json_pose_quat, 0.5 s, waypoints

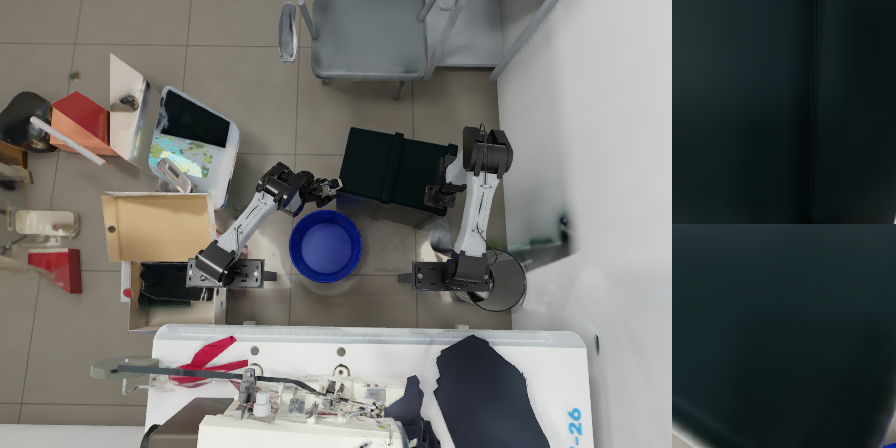R -335 -10 355, -28 80 -54, 95 32 -2, 44. L -275 362 434, 4 12 -99, 21 97 13, 0. Camera 18 -6 1705, -16 0 -99, -2 100 0
{"right": {"position": [-0.335, -0.010, 0.355], "rotation": [0.396, -0.516, -0.708, -0.273], "gripper": 0.044}, "left": {"position": [-0.275, 0.362, 0.434], "rotation": [0.013, 0.107, 0.992, 0.063], "gripper": 0.000}}

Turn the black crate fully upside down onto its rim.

{"right": {"position": [-0.333, -0.018, 0.361], "rotation": [0.394, -0.515, -0.712, -0.270], "gripper": 0.062}, "left": {"position": [-0.285, 0.382, 0.459], "rotation": [0.007, 0.104, 0.994, 0.016]}}
